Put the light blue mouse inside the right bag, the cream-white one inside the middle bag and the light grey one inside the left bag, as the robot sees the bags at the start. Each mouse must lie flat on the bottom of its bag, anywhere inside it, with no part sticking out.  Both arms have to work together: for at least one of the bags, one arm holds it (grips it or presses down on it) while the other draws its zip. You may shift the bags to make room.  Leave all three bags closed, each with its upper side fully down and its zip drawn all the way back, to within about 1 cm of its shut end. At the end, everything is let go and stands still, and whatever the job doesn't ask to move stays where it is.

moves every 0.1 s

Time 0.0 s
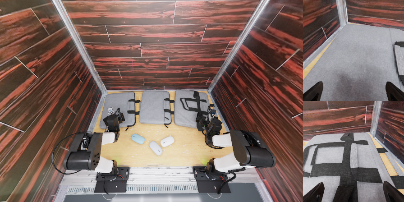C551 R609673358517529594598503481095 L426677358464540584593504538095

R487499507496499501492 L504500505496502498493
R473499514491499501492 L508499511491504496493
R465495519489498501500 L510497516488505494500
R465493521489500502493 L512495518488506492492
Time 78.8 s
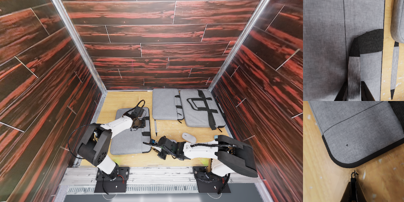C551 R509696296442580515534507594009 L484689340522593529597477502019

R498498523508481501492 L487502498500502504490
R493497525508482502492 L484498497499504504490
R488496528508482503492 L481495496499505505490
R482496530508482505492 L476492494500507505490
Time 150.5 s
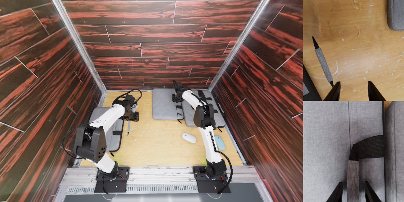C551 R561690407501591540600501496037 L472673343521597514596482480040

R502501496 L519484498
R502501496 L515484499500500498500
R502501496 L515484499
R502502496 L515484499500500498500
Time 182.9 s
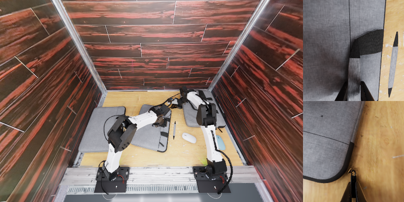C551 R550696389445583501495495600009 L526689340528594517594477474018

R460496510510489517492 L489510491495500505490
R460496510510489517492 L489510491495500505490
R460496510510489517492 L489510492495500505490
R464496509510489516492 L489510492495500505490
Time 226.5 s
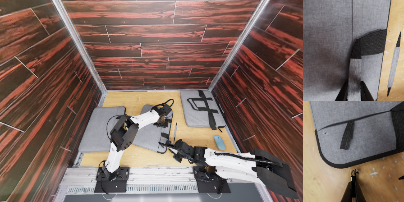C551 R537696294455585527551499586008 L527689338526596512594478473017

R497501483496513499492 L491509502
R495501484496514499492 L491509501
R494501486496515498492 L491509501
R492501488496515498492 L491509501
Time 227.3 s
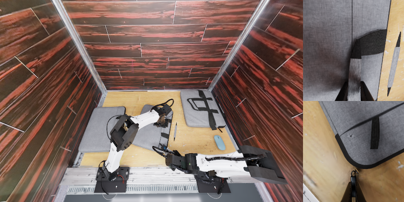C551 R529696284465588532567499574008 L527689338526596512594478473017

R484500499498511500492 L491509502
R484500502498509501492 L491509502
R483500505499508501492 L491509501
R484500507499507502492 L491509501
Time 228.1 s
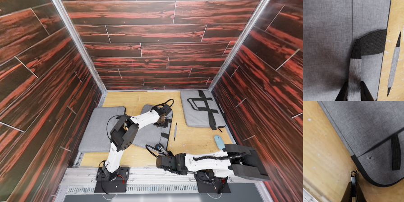C551 R519696284469589533573500568008 L527689338526596512594478473017

R484500512500506502492 L491509502
R489500509500504502492 L491509502
R489500508500504502492 L491509501
R489500508500503502492 L491509501
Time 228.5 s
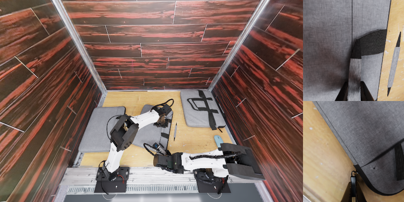C551 R516696285470589534575500566008 L527689338526596512594478473017

R487500508500503502492 L491509502
R486499508500502502492 L491509501
R483499509500502503492 L491509501
R481499510500502504492 L491509501
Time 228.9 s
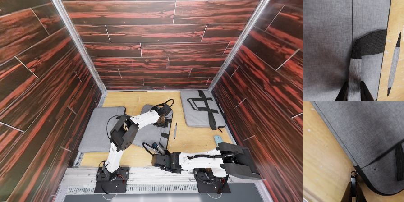C551 R515696286473590534576498564008 L527689338525596512594479472017

R481499510501501505492 L491509501
R482499509501501505492 L492509501498497501490
R483499508501500505492 L492509500498497501490
R484499508501500505492 L492509500498497501490
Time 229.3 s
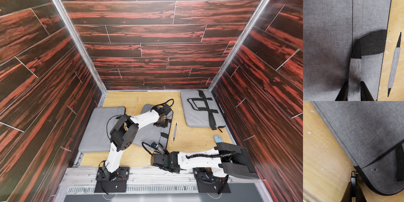C551 R514696286474590534577498564008 L527689339525596512593479471017

R485499508501500506492 L492509500498497501490
R485499508501500506492 L492509500498497501490
R485499508501500506492 L492509500498497501490
R485499508501500506492 L492509500498497501490
R485499508501500506492 L492509500498497501490
R485499508501500506492 L492509500498497501490
R485499508501500506492 L492509500498497501490
R485499508501500506492 L492508500498496501490
R485499508501500506492 L492509500498497501490
R485499508502500506492 L492509500498497501490
R492499504501500503492 L492509500498496501490
R500499501500500500492 L492509500498497501490
R500500501500500500514 L492509500498497501490
R500500502 L492508500498496501490
R500499503500501500512 L492509500498496501490
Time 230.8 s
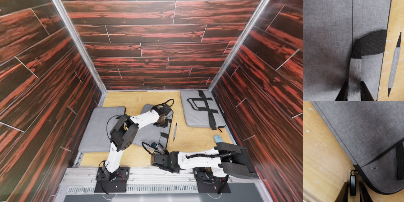C551 R515696286476591533577497564021 L527689339525596512593479471017

R498497504 L492509500498497501490
R497484504 L492509500498497501490
R496471505 L492509500498497501490
R496456507501502503500 L493503503498497501490
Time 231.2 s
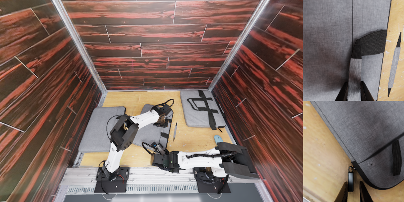C551 R516694285478592533577496564021 L527689339525596512593479471017

R497446508501504505500 L494497505498498501490
R500453508501504504500 L495495506
R510459512500506502500 L493494511
R519463517499508500500 L491492514500499501490
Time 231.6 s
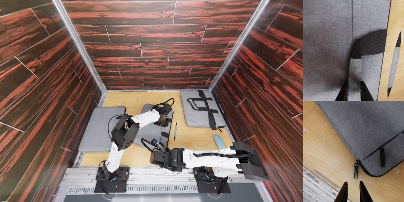C551 R516681286477592533578498563021 L528689340525596512594479472017

R522460521499509501500 L489490518
R526467527500509502500 L486490522502499500490
R530478530500508502500 L484490526504498500490
R535489532500507501500 L483490528505498500490
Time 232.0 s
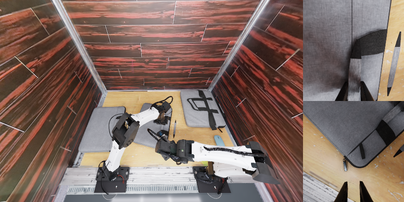C551 R522672293479592533584499555021 L527689344525596513594479475017

R526496523500504500500 L486490523504499500490
R526500521500502500500 L486490525505500501490
R526500525501502501500 L486490528506500500490
R532500530501503502500 L485490531507499500490
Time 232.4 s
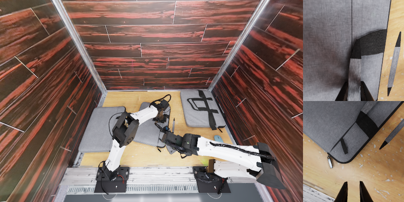C551 R532673300483593532587498549021 L524689348524596513595479477017

R522497525502502503500 L486490528507500500490
R519497524502501503505 L487490530508500500490
R520498526502501503505 L487490532509500500490
R528499531502502503500 L486489536509500500490
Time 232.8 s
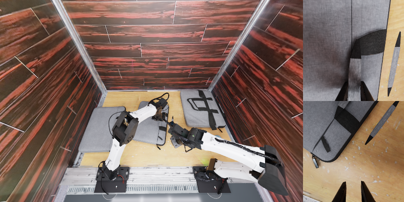C551 R543674309486594531590499543026 L522689352524596515596479480017

R521497525503501503500 L487490534509500500490
R519496525504500503500 L487490536510500500490
R520496527503500503500 L487489536511500500490
R528497533503502503500 L487489539511500500490
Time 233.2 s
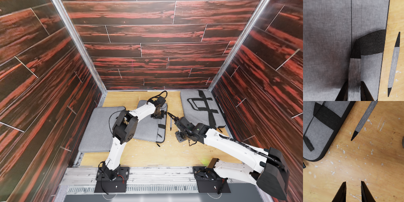C551 R551674316488594530592500538026 L520689357524596517596479483017

R520496526504501503500 L488489536511501500490
R519496526504499502500 L487489538512500500490
R521496528504499502500 L486489539512500501490
R529496534503502502500 L486489543513500501490
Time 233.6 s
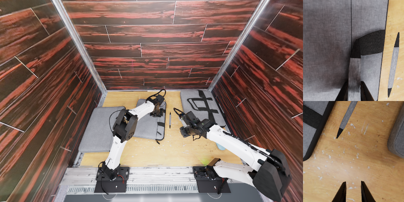C551 R560674323489595530594501534026 L519689362524595519596478485017

R520496529504501502500 L487489540513500501490
R517493530505500502505 L486489539513500501490
R519491534505500502505 L485489540513500501490
R526490541505502502500 L484489544513500501490
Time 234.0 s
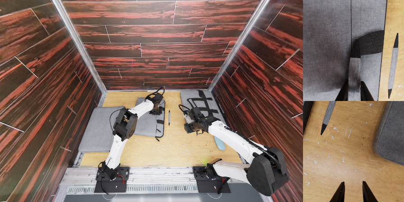C551 R569675330491596528596501529030 L517689368524594522597478486017

R521491535506501502500 L485489540513500501490
R520491533506500501500 L484489540513500501490
R523491534505500501500 L485489540513500501490
R528491539505502501500 L484489543513500501490
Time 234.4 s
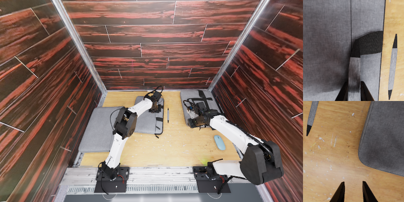C551 R577675338491596528597501525030 L515689374525594525597478488017

R524492532505502501500 L485489539512500501490
R523493530505501501500 L484489539512500502490
R525493533504501501500 L484489539513500502490
R530492538504502500500 L483489541513499502490
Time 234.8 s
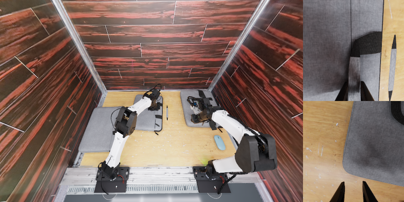C551 R585674346492596528598502520030 L514689380525593529597478489017

R526493530504502500500 L483489536512500502490
R525494527503501500505 L483489538512499502490
R528494529503502500505 L482489539512499502490
R533494535503503500500 L481489542513499502490
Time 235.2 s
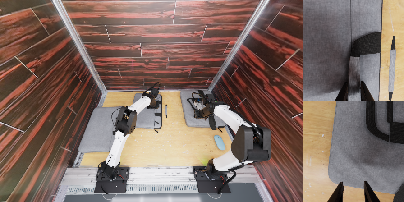C551 R593674355494596528599502516035 L512689385524591533597478491017

R528495527503502500500 L482489536511499502490
R527495526502502500500 L481489536511499502490
R528495527502502500500 L481489538511499502490
R534495534502503500500 L480489540512499502490
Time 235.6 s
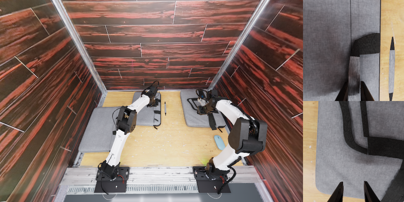C551 R601674363495596528599502511035 L510689392524590536597477492017

R529496525502503500500 L482489534511499503490
R529497524502503500500 L483490527510500503490
R530496525501503500500 L485490524509500503490
R535496532501504500500 L484491524509500503490
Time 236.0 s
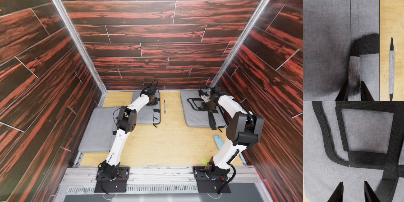C551 R610673371496596528600502507035 L509689395524589539597477493017

R529497524501503499500 L485490524509500503490
R530498521501503499505 L485492522508501503490
R531498522500503500505 L485493520508501503490
R536497529501504499500 L486494518508501503490
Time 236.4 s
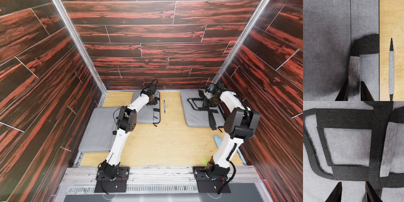C551 R618673379498596528600501502039 L509689396524589540597477493017

R531499522501504499500 L486495517507501503490
R527501515499503500500 L486496517507501503490
R523500512499502500500 L486497517507501503490
R523499515500502499500 L486498517507501503490
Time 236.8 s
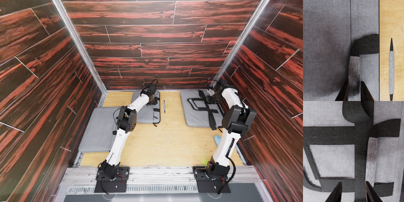C551 R625673385499596528600502499039 L509689396524589540597477493017

R521500511 L486499517507501503490
R519501508500502499500 L486500517507501503490
R517501507 L486500517507501503490
R517501507 L486501517507501503490
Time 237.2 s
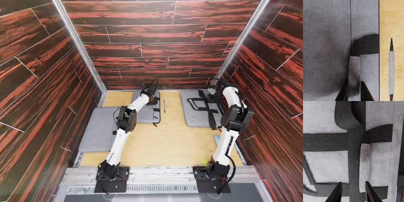C551 R628672388499596527600502497039 L509689397524589540597477493017

R517501507500502499500 L486501517507501503490
R517501507 L486502517507501503490
R517502506 L486502516507501503490
R514502504 L486502516507501503490
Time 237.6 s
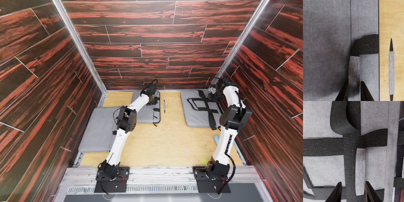C551 R631672390499596526600502496039 L509689397524588541597477493017

R512502502 L486502515506501503490
R511502501 L486502513505501504490
R511501502 L485502513505501504490
R511500503 L485502513505501504490
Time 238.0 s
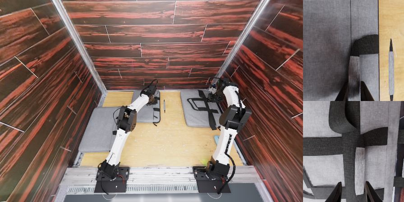C551 R631672390499597525600502496039 L509689398524588542597477493017

R511501504 L485502512505501504490
R510501503 L486502512505501504490
R507501503 L486502510504501504490
R503500503 L487502508503501504490
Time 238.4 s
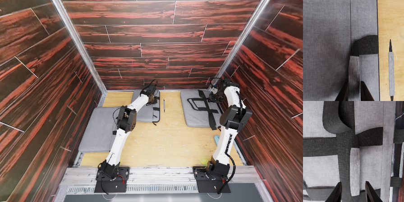C551 R633673390500597526600502495039 L508689400524586544597477491017

R501499503 L488503506502500504490
R500498502 L490503504501500503490
L492503501
L495503498
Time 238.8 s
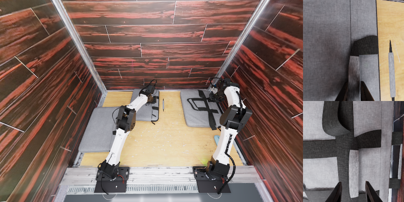C551 R634673391500596527600501495039 L506689402524585546597478490017

L496503497
L497503497
L497503496
L497503496
L497503496
L497503496
L497503496
L497503496
L497503496
R500503500 L497503496498499501525
R500507500 L497503496498499501525
R500509501 L498502496498499501521
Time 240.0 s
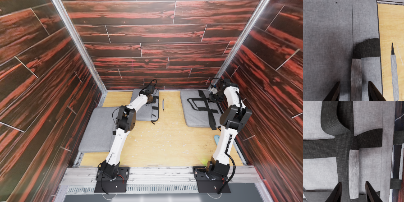C551 R634675390500597526600501495039 L505689403521585549598482490041

R501509502 L501501493496499499500
R501507503 L504490492496500497500
R502507504 L507479494497501496500
R501505503 L509464493497501496500
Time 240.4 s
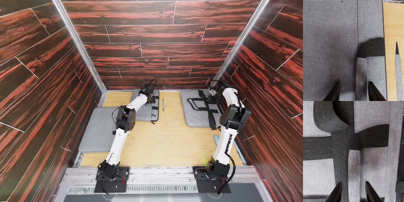C551 R634679390500597524600502495039 L503689402519586547598484491041

R502501504503500499500 L511450494499502495500
R501499504503500499500 L514442496501502494500
R501498503 L521440490505504493500
R501497504503500499500 L528445483508506493500
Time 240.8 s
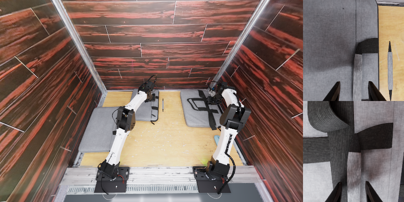C551 R634682390500597524600502495039 L502683400517589543599485492041

R501497503 L533452474509508493500
R501496503503500499500 L539439476514509491500
R501495503 L542428492519508489500
R501494502 L537427505519506487500
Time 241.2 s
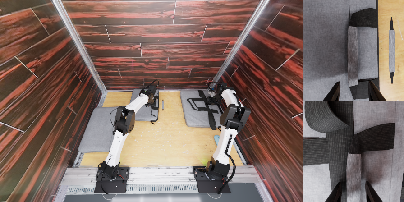C551 R634683391500597525600501495039 L505683390516591539598488487041

R501494502 L529436513517504488500
R500495501 L531442499516506489500
R500496501 L538441486518509490500
R500498501 L544437475519511489500
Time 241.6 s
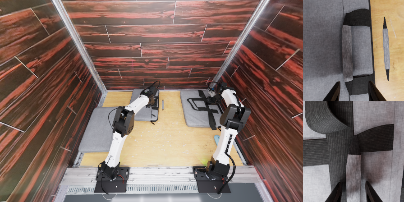C551 R634683391500597526600501495039 L507683386516590541598489484041

R500498501 L546431486520510488500
R500498501 L541430500519507486500
R500498501 L530437510517504487500
R501499500 L530444498516506488500
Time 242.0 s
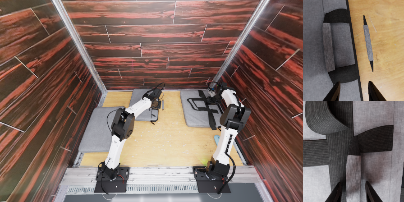C551 R634683391500596527600501495039 L514679381521586546597489477041

R500500500 L537444484517508489500
R500501500 L544442475519511488500
L544437484519510487500
L539436496517507486500
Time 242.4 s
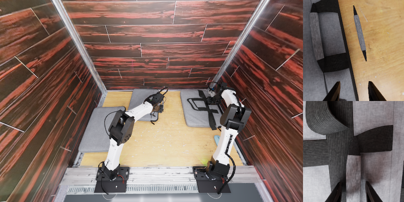C551 R634683391501596527600501495039 L518679373523585548595492470041

R500502500 L537437495518507486500
R500503500 L538440486518508487500
R500503500 L542439477518510487500
R500503500 L543437484517509486500
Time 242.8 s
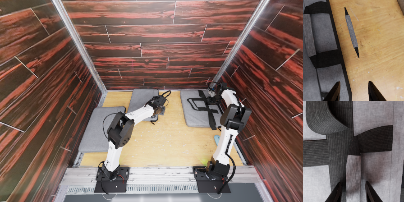C551 R634683391501596527600501495039 L522677367525582551593494465041

R500503500 L536438494515507485500
R500503500 L528442501514505486500
R500504500 L527447496513505487500
R500504500 L530448489514507487500
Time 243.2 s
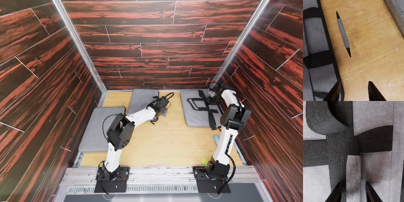C551 R634683391501596527600501495039 L525676365527580554592495462041

R500505500 L532447487514507486500
R500505500 L536445487514508486500
R500505500 L536443491514507485500
R500505500 L532443494513506485500
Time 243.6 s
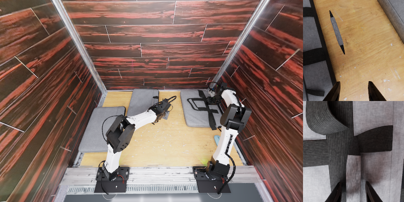C551 R634683391501596528600501495039 L529677361529578555590497458041

R500505500 L529445494512506485500
R500505500 L529445494512506485500
R500505500 L529445493512506486500
R500505500 L530445492512506486500
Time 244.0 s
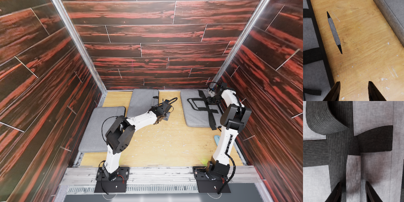C551 R634683391501596528600501495039 L530677359530577556590498456041

R500505500 L528445495511505485500
R500505500 L526446497510505485500
R500505500 L524446499510504485500
R500505500 L524446499509504485500
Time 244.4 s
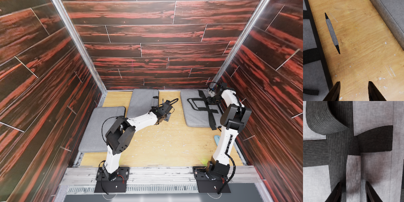C551 R634683391501596528600501495039 L531676358530576557589498455041

R500505500 L523446499509504486500
R500505500 L523446499509504486500
R500505500 L522450499508504486500
R500505500 L518460501506503489500
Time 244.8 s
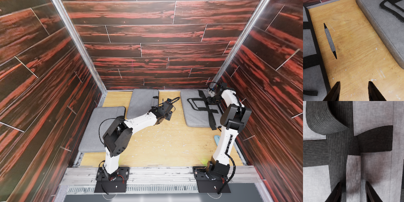C551 R634683391501596528600501495039 L535667358537570561588494452041

R500505500 L512475502504502492500
R500505500 L506491502501501496500
R500505500 L501502499
R500505500 L499504499
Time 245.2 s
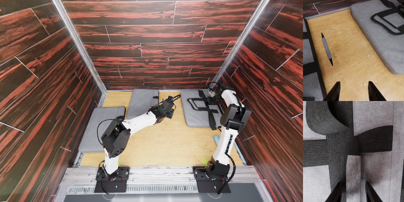C551 R634683391501596528600501495039 L538662359542566562586491451041

R500505500 L498504499
R500505500 L498504500
R500505500 L498504500
R500505500 L498504500
R500505500 L498504500
R500505500 L498504500
R500505500 L498504500
R500505500 L499504499
R500505500499500500460 L499504499
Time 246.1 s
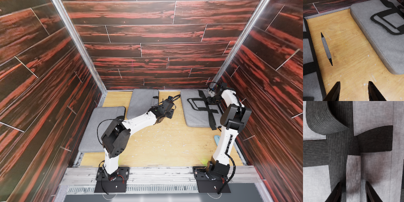C551 R634683391501596528600501495029 L538662358543566562586490451041

R500505500499500501460 L499504499
R500505499499501500481 L498503500
R500505498498501501481 L499503500
R500505498498501501481 L499503500
R500505498 L500502500
R500505499 L499502500
R500505499 L499502500
R500505498
